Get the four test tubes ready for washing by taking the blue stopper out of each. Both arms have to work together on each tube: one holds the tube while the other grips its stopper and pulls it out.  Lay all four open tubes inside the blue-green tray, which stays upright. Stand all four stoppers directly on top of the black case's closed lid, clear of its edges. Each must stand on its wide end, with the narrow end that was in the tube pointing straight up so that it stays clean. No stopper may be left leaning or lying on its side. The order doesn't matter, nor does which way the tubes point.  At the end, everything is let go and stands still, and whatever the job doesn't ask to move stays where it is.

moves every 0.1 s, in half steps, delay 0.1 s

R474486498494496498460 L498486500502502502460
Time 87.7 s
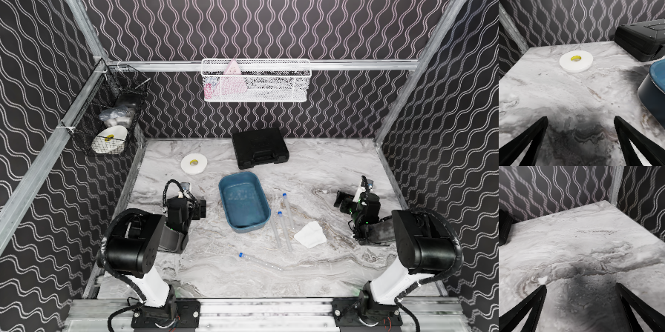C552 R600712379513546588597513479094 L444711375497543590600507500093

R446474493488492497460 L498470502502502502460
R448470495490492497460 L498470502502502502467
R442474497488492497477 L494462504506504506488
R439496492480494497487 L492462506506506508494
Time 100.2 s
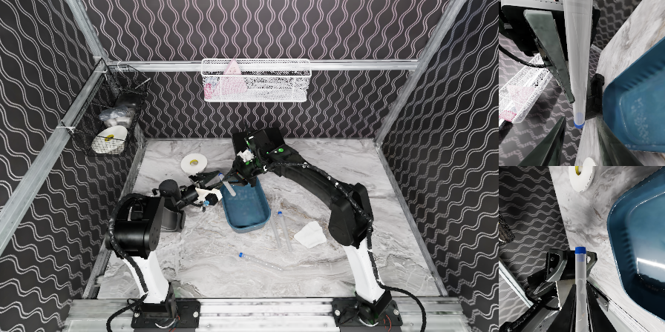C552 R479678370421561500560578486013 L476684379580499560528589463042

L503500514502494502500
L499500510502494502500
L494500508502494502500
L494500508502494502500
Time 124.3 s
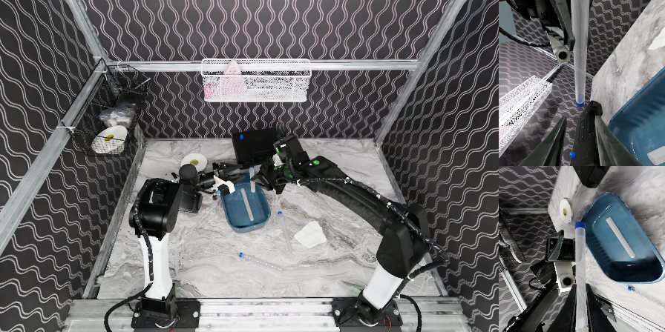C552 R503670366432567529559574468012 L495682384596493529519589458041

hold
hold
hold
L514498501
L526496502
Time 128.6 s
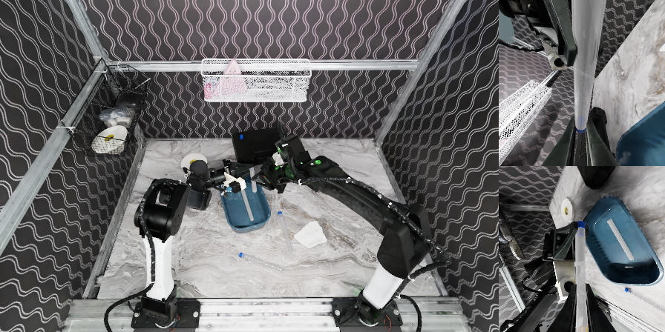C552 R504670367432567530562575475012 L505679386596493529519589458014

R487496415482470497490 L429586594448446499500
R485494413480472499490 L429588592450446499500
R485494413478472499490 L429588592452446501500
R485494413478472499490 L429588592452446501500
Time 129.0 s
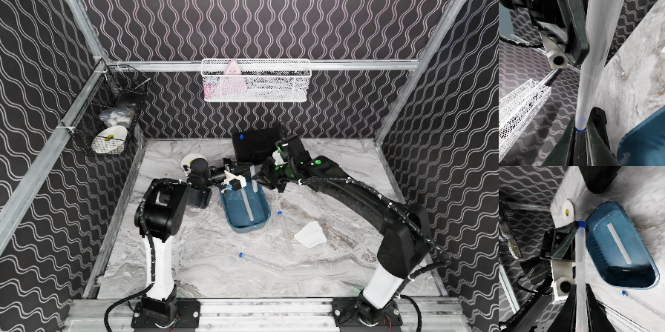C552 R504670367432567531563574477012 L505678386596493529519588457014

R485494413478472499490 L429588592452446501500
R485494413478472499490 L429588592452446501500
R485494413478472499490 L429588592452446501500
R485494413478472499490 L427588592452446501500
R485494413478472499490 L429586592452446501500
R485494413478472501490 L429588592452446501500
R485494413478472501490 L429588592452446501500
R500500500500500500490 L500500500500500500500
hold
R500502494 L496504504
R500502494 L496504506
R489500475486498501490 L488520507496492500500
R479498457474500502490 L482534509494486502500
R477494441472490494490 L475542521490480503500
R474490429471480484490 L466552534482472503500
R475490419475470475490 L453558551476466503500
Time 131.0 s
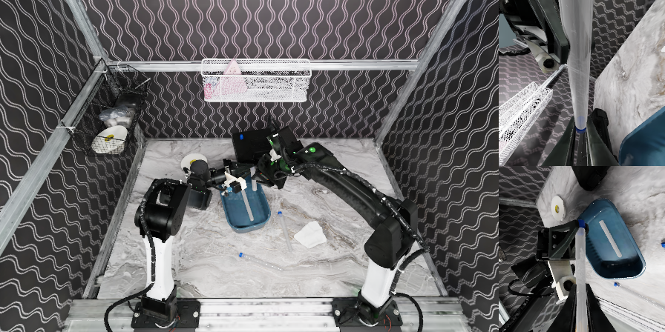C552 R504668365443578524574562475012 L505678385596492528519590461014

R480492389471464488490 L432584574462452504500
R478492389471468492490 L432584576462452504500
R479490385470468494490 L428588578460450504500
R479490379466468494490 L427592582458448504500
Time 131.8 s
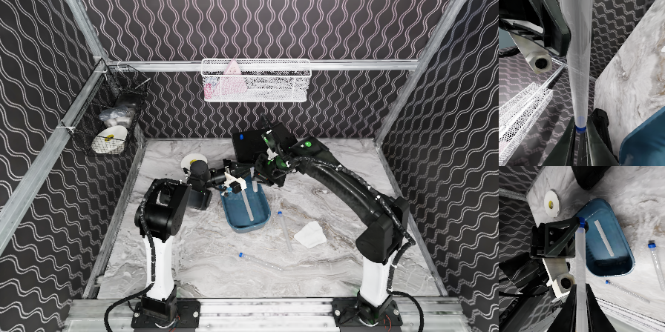C552 R504668364449583521581555480012 L505678385596492528519590461014

R477492383464474500490 L425594585458446504500
R477492383464474500490 L425594585458446504500
R477492383464474502490 L425594585458446504500
R477492383464474502490 L425594585458446504500
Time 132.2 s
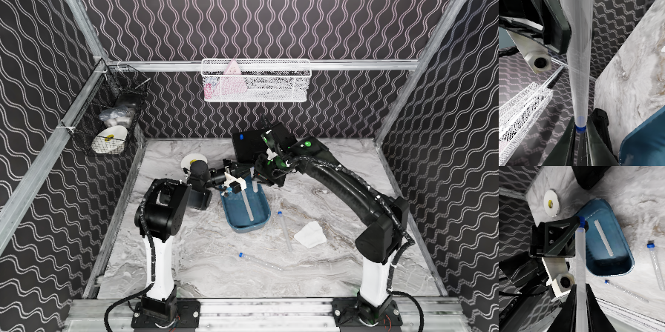C552 R504668364449583521581555481012 L505678385596492528519590461014

R477492383464474502490 L425594583458446504500
R477494383464474502490 L425594585458446504500
R477494383464474502490 L425594583458446504500
R477492385464474502490 L425594583458446504500
R477492385464474502490 L425594585458446504500
R477492385464474502490 L425594585458446504500
R500500500500500500490 L500500500500500500500
hold
R498500494 L496502504
R498502492 L496504504
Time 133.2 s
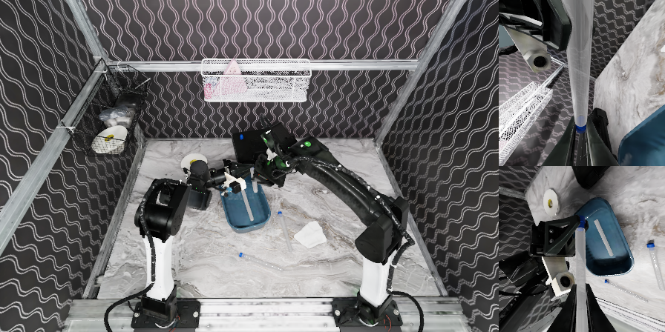C552 R504668364449583521582555481012 L505678385596492528519590460014

R494498474492494500490 L489514517492490500500
R492494458488490503490 L480522531488484501500
R491490446484488505490 L474530540484478501500
R488488437482486505490 L469536546482474501500
R488486429478484505490 L465540552480472501500
R488486435482486505490 L467538544482476501500
R497490456488490503490 L476538529484484501500
R502492470490494501490 L481538521486488503500
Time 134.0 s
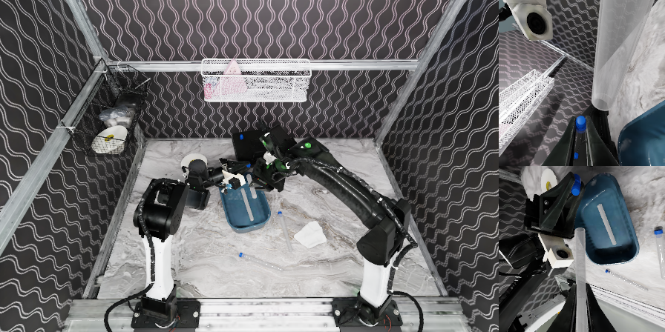C552 R502666356445583511581556482012 L501680390592494539524588458014

R504494472492494500490 L481538519486488503500
R504494472492496500490 L479540519486490503500
R502492474492496500490 L479540517486490501500
R503494476494496500490 L481538515488492501500
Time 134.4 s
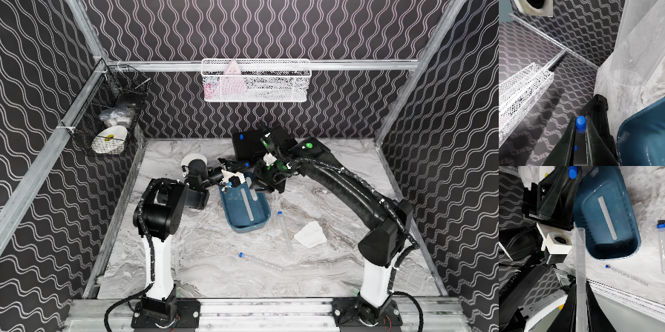C552 R503665354444583507581556482012 L499682393590495543525586457014

R503496480494496498490 L485536511490494501500
R501496484 L488532507490496501500
R501496486 L490528505490496501500
R499496488 L492528504490498501500
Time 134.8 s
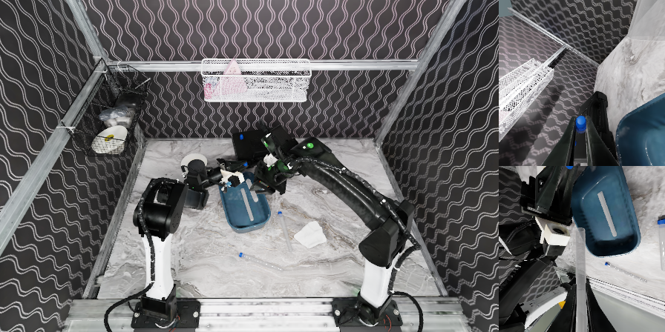C552 R503665352444583505581556482012 L498683394589496545526586456014

R499494490 L492528502492498500500
R500494492 L492526502492498500500
R500492496 L494524502492498500500
R500494498 L496516500494500500500
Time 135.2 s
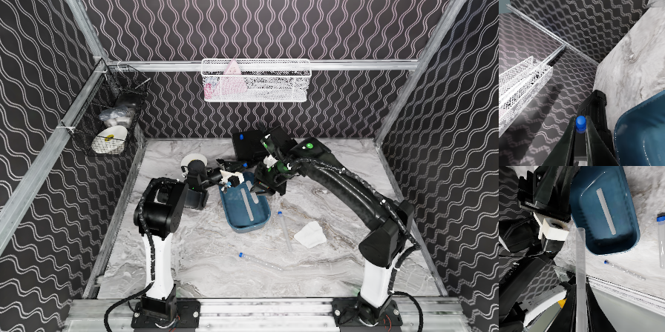C552 R503665351445583504582555481012 L498685394589497546526585455014

R498494500 L498512498
L498508498
L500506496
L502504496
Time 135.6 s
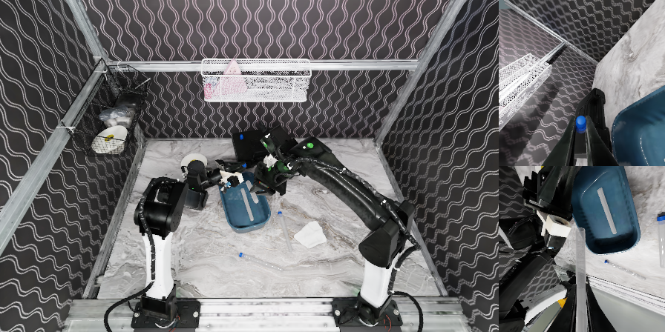C552 R503665351445583504581555482012 L497686394589498546526585454014

L502502496
hold
hold
R498514504510498493490 L493506522490496499500
R496526506519494487490 L483512549480494495500
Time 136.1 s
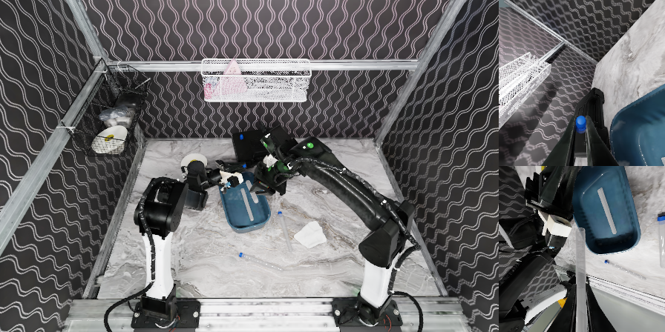C552 R503665351445583504582555482012 L497687394589499546526584452014

R489552521527492482490 L488514569469490492500
R484574535531492478490 L495508578467488490500
R483580547531494478490 L504502568467488492500
R479588557533494478490 L508502568465488492500
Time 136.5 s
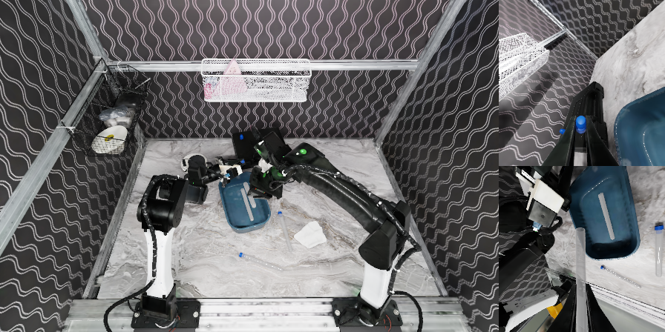C552 R501670351450586511586551494012 L496689404586503550532575442014

R476602564531494476490 L512506567463488490500
R475608560527494474490 L514508563465488492500
R475606560530492470490 L516512567459484490500
R473600560536492468490 L518512573455482489500
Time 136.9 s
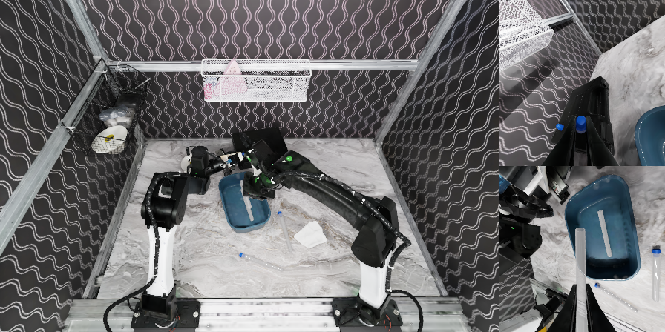C552 R497681358458588521590542504012 L496690415583508555539562432014

R477588557542490465490 L523508577453480487500
R481580553542490464490 L523510577451480487500
R491570549542490462490 L518512571449478487500
R497564544544492461490 L516514567447478489500
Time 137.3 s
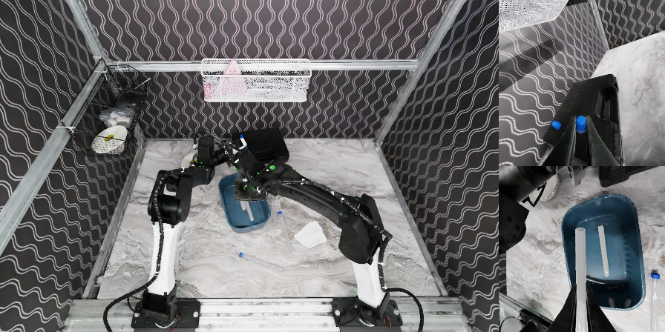C552 R492690363468588535594527518012 L498691427578516560549543425014

R502582538542492462490 L513516559447476489500
R508604532540494464490 L513518555447476489500
R510594527526498470490 L512516535461482492500
R509594525521502477490 L510522529463482492500
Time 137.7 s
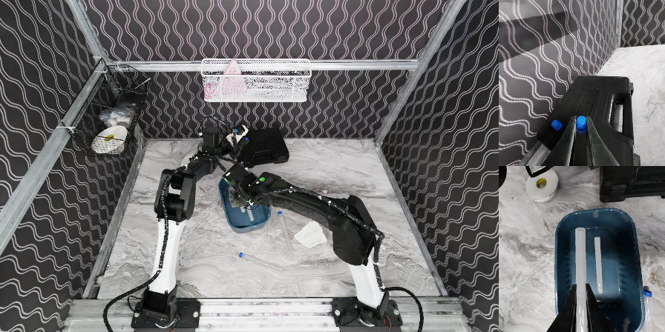C552 R492700365478585548596509528012 L499693437572526564560522423014

R506582528517502485490 L509524525468482494500
R507580522515502489490 L512518527472484494500
R507582516509502489490 L511518523478486495500
R505578512508504492490 L511516517482488495500
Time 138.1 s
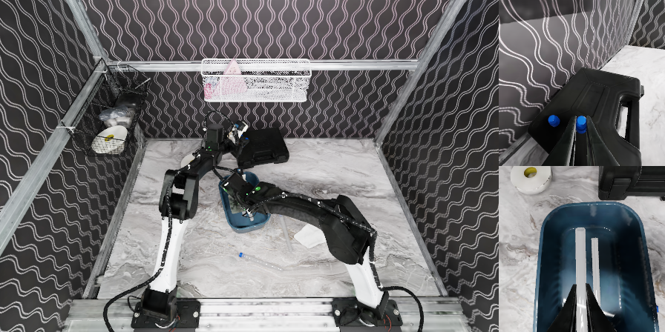C552 R492707367481583553596504529012 L499698440568535565567507426014

R505570510508504492490 L511514513488490497500
R506564508506504492490 L511510511492492496500
R508556508504504492490 L513500509496496498500
R510554505504504492490 L515494509
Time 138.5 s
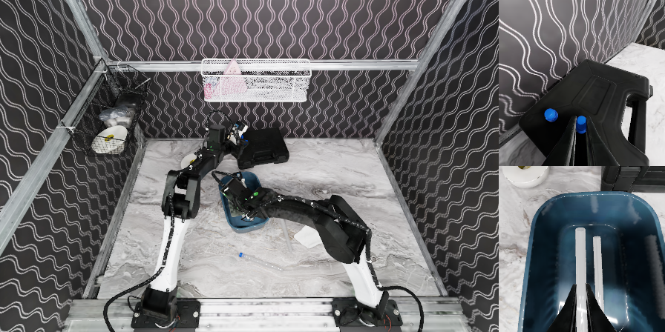C552 R491712367481582554596503529012 L498703441565540565571499429014

R512556505504504492490 L515490509
R514560503501504490490 L515494509506500500500
R514562503501504490490 L514498507
R514560503501504490490 L514502507504500500500
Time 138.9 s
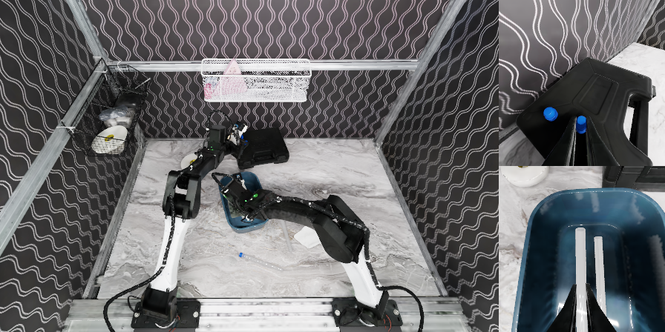C552 R491714368480581555595503530012 L498703442565541565571498430014

R516554501501504490490 L514500507
R514548501502504492490 L514500507
R514544501500504492490 L514500505
R516542501500504492490 L514500503
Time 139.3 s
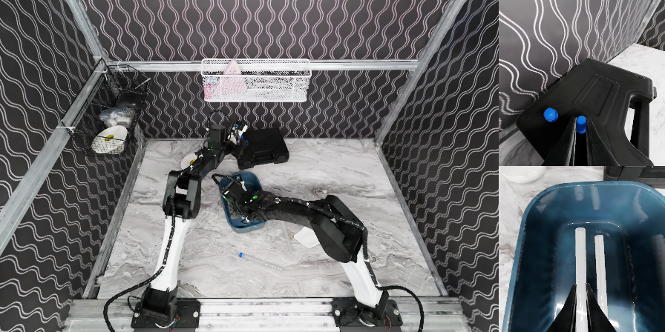C552 R491715368480581555595503530012 L498703442565540565571498430014

R516542501499504490490 L514500503
R514542501499504490490 L514500503
R514538501500504492490 L512500503
R512526501500504494490 L510500501
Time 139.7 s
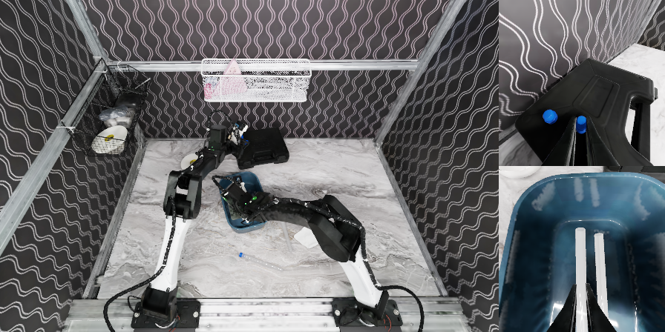C552 R492719368483582555596500529012 L499703443565540565572499430014

R506508502 L506500500
hold
hold
hold
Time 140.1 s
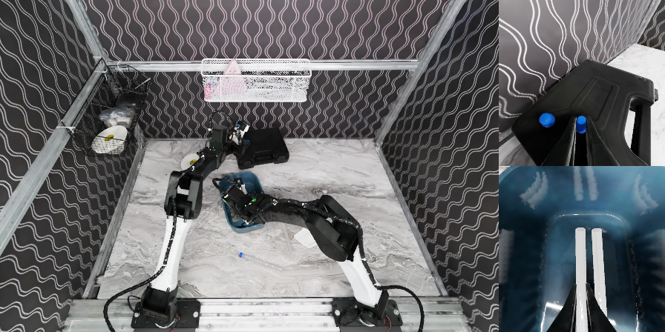C552 R493720368485582556596499528012 L500703443565540565571499430014

hold
R500500500500500500514 L500500500502500500521
R500500500500500500514 L500500500502500500521
R500500500500500500512 L500498500502500500512
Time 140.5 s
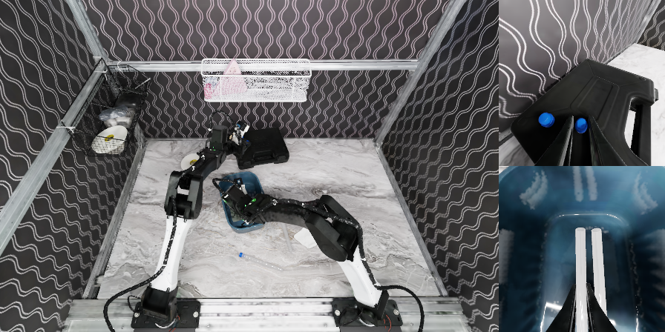C552 R493721368485582556596499528024 L501704442565540565571499430034

L496498500
L496498500
L496498500
R500468496 L490492497
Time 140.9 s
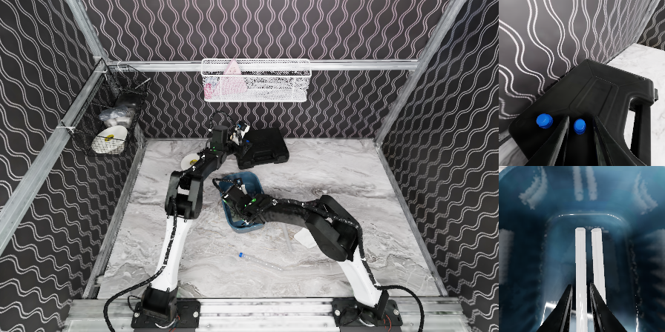C552 R493721368485582556596499528025 L501704442565539565571500430034

R500440492498496500500 L485484491
R500430492 L487484487
R497404482498488500500 L485476481
R496386468498482500500 L479468477494500500500
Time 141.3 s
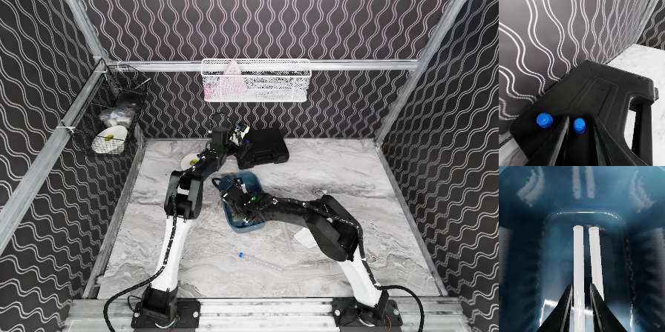C552 R494718367487583554596496528025 L501704442565537566571501430034

R494378460498476500500 L477464477494500500500
R497384444496468500500 L473456478
R502398430492460496500 L471448478
R506422434490464495500 L473446480
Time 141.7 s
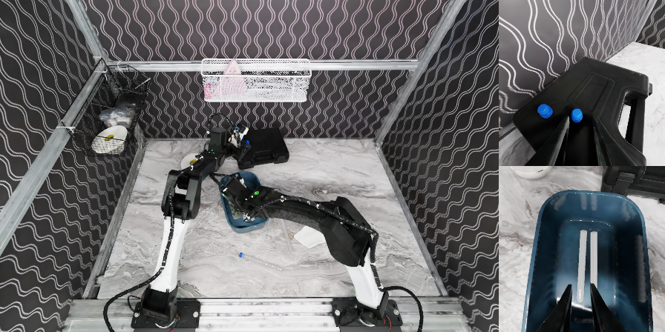C552 R494704361482584551592496539025 L498704439564540565571500430034

R512444423488458493500 L473438480
R517464411487452491500 L475430481
R524480398485446489500 L477422481504502496500
R526488394487444491500 L479414481506502496500
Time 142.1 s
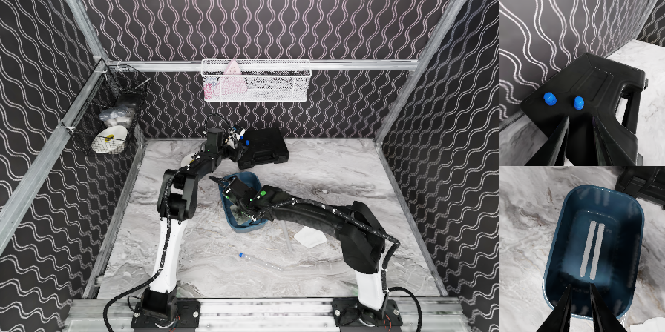C552 R496699350478588542583493556025 L495703436563543565572498431034

R514486425490456497500 L485418487508504496500
R514494427492458498500 L487418487508504496500
R514500425492456500500 L487422487508504496500
R514498433492462502500 L487430487506504496500
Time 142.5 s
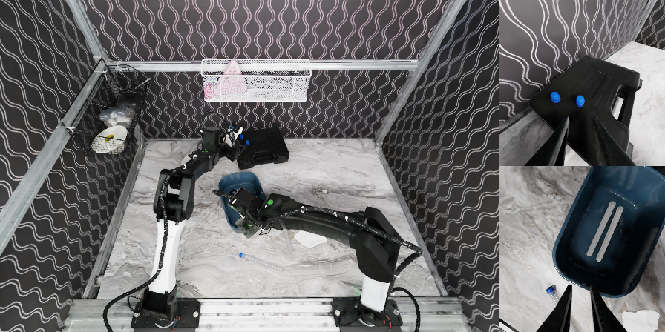C552 R501702339476591533570493571025 L493700434563542565572498431034

R510496431492458504500 L487428487508502496500
R510498431494456508500 L485426487508502496500
R508498439494462506500 L487428489508502496500
R508498439494462506500 L487424491510504495500
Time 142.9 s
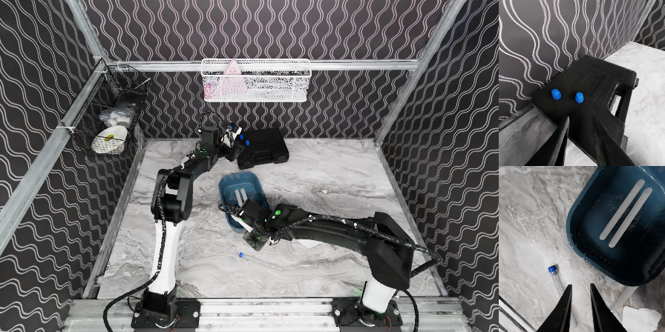C552 R506706329475594524557494582025 L492698433563543565572498431034

R501492448497464510500 L487426491508504498500
R507494448494468508500 L489430489508504498500
R505492454496470508500 L491432488508502496500
R500490462497474510500 L491432490508502496500
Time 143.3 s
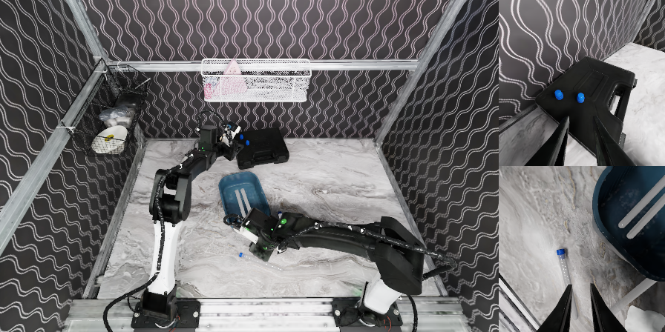C552 R508709323472594519546496589025 L491696433563543565572498431034

R500492466497478510500 L491434490508502496500
R498490470497480510500 L492434494508502496500
R494486474497482510500 L492434494508502496500
R495486476499484510500 L492434494508502496500
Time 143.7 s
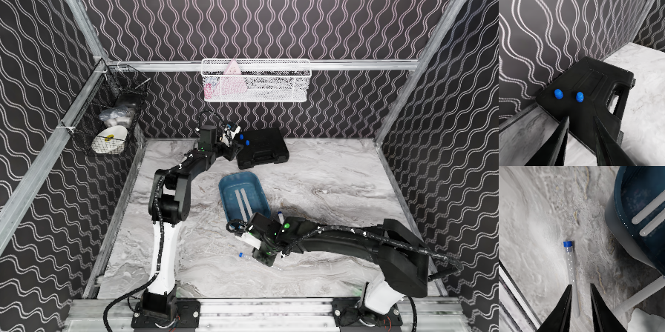C552 R510711320471595516540497592025 L491696432563543565572498431034

R495488478499486510500 L494436494508504496500
R497492478499488510500 L494436494508504496500
R495492480497488510500 L494440496508502496500
R493488484499490510500 L498458498506502498500
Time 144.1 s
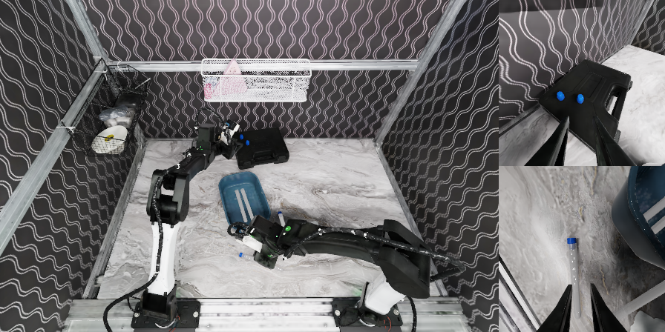C552 R511713318471595514538497593025 L490690432564540565572499430034

R491482486499490510500 L502484498
R491480488499492510500 L504506500
R491480488498492508500 L502510500
R493480488498492508500 L502508502
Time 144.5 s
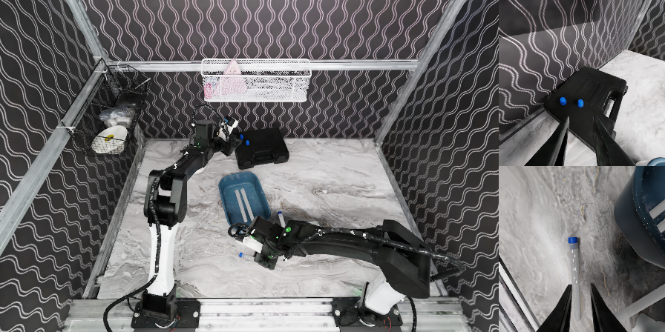C552 R510713318470594514537498593025 L490687431565539565571499430034

R493480486498492508500 L502508502
R493484488498494508500 L502506502
R496490492498496504500 L502506502
R500498496 L502506502
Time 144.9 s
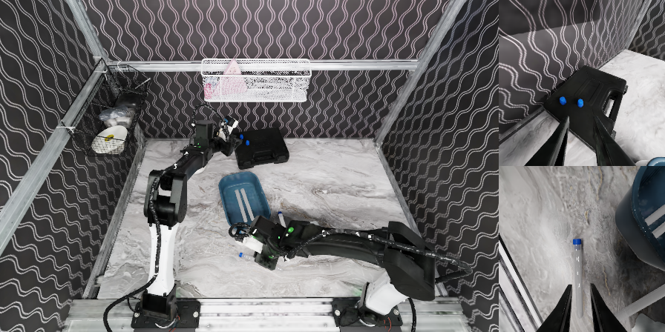C552 R509710317466593513534499594025 L490687431565539565571499430034

L502506502
L502506502
L500506502
L500506502
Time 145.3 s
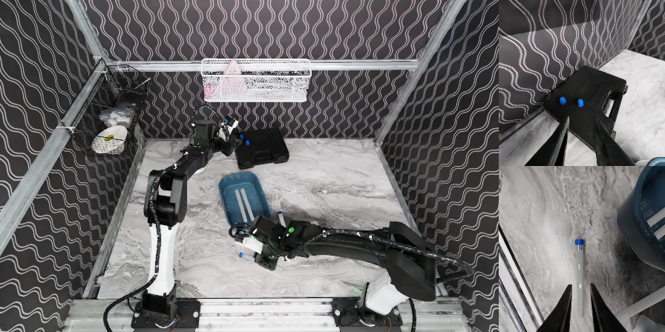C552 R509710317466593512534500594025 L490687431565539565571499430034

L500506502
L500506502
L500506502
L500506502
L500506502
L500504502
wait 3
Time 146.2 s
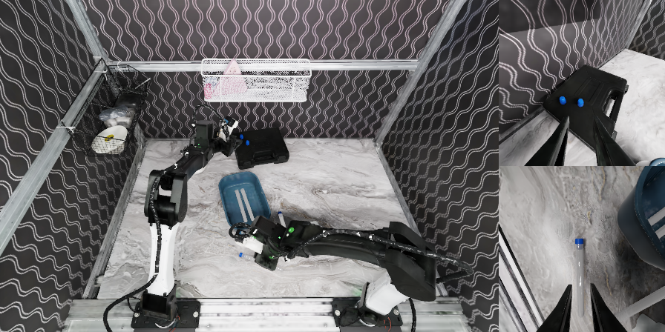C552 R509710316466593512534500594025 L490688431565539565571499430034

R498518502500500500508
R498534502500498500508
R498540502
R496546502
R494540502
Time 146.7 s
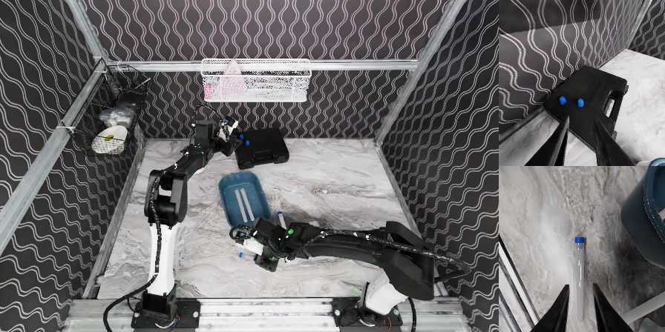C552 R510714316467594512533500594032 L490688431565539565571499430034

R492534504
R492530504
R492524504
R494524502
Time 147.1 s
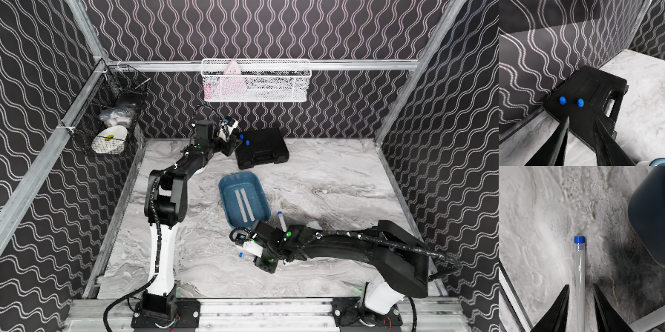C552 R509718316466593512533500594032 L490688431565539565571499430034

R496526502
R498530502
R500526502
R498520502
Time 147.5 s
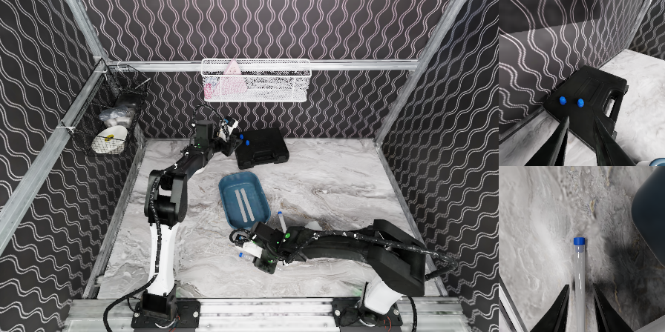C552 R509720316466593512533500594032 L490688431565539565571499430034

R498514502
R498514502
R500514500
R500514500
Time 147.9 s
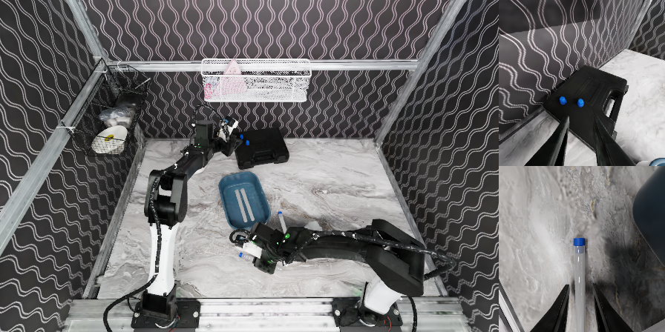C552 R509720317466593513533500594032 L490688431565539565571499430034

R502512500
R500506500
hold
hold
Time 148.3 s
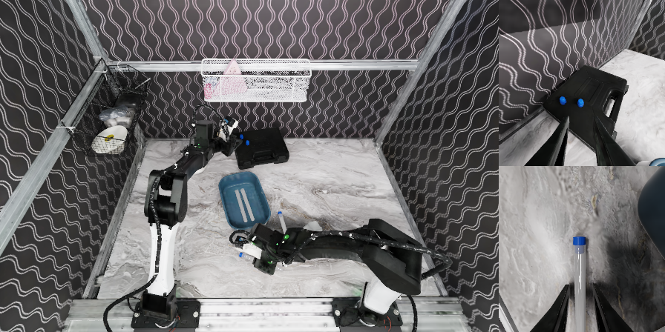C552 R509722317466593512533499594032 L490688431565539565571499430034

hold
hold
hold
R502502500500498500468 L500500500500500500508
R502502500500498500468 L500500500500500500508
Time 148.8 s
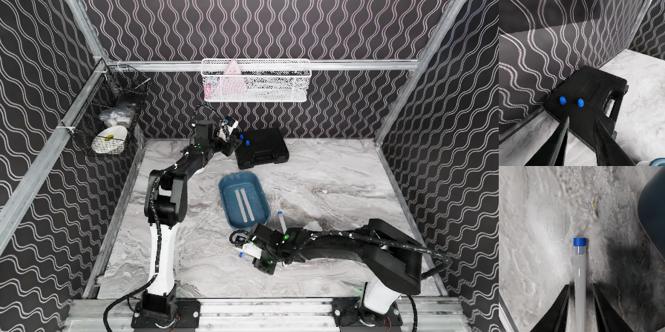C552 R509722316466593512532500595014 L490688431565539565571499430037

R502502500500498500487
R500500500500500500489
R502502500500500500489
R502502500500500500489
R498472504496502500490 L495500480508502506500
R496442508492504502490 L490500461517504511500
